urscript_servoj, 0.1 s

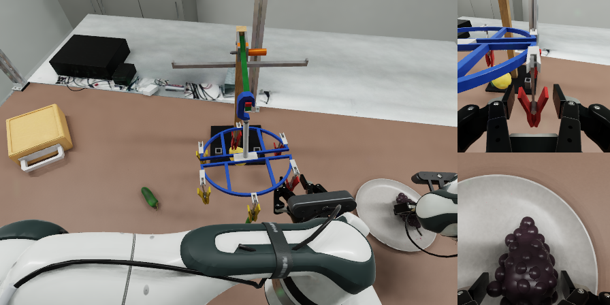R joints -7 23 2 -137 13 172 -23, 546 -573 24, 21 3 -98, 11 -99 0, 88. L joints -62 52 -18 -66 86 94 -116, 471 -130 274, 91 24 -34, 26 -97 0, 51. Camera 147 -15 839, 56 9 -82, 15 -99 0
servoj([-0.1193, 0.4083, 0.0425, -2.3903, 0.2239, 3.0020, -0.3983]) # right
rq_move(1) # right
servoj([-1.0837, 0.9070, -0.3206, -1.1437, 1.5092, 1.6401, -2.0204]) # left
rq_move(108) # left

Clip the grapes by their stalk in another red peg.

servoj([-0.1178, 0.3971, 0.0423, -2.4003, 0.2240, 2.9999, -0.3971]) # right
rq_move(0) # right
servoj([-1.0838, 0.9070, -0.3206, -1.1429, 1.5092, 1.6401, -2.0204]) # left
rq_move(107) # left
